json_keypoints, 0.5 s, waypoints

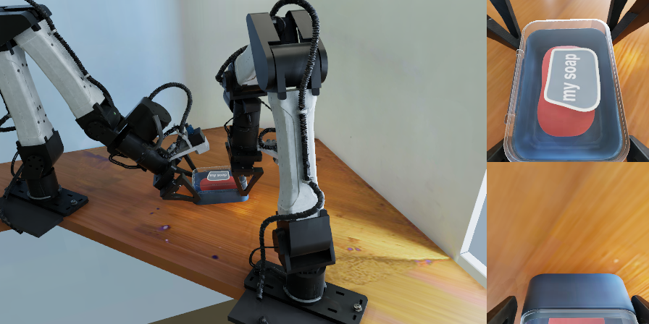R 233 -65 28, -6 6 -100, -81 -59 1, 93. L 168 19 26, 42 -60 -68, -82 -57 -1, 94. Camera -513 -475 571, 76 41 -50, 47 -88 -1
{"right": {"points": [240.0, -72.6, 147.9, 278.6, -32.0, 27.5, 186.7, -98.6, 29.1]}, "left": {"points": [116.9, 91.4, 107.8, 120.8, -12.9, 25.7, 214.4, 51.6, 26.9]}}

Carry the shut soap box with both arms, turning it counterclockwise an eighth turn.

{"right": {"points": [234.4, -67.5, 140.3, 273.1, -27.7, 19.6, 180.3, -93.4, 21.8]}, "left": {"points": [121.0, 84.4, 104.5, 125.2, -20.6, 23.4, 219.0, 44.0, 24.4]}}
